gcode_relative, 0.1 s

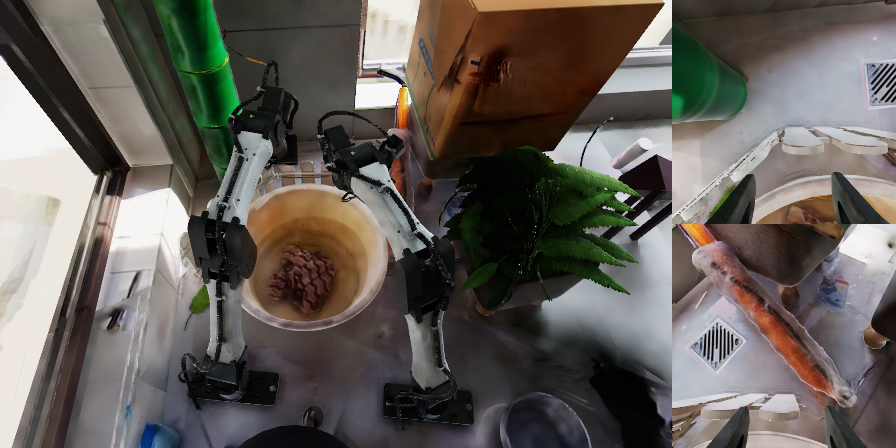R 446 -82 235, 54 -45 -72, -66 -75 -2, 51. L 507 176 230, 48 6 -87, 13 -99 0, 51. Camera -149 -14 961, 54 4 -84, 9 -100 1

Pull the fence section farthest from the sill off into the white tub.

T1 G91 G1 X1.1 Y1.4 Z-2.1 A0.0 B0.1 C0.1 S50.0
T2 G91 G1 X1.8 Y-0.6 Z-1.7 A0.0 B0.0 C0.0 S49.8
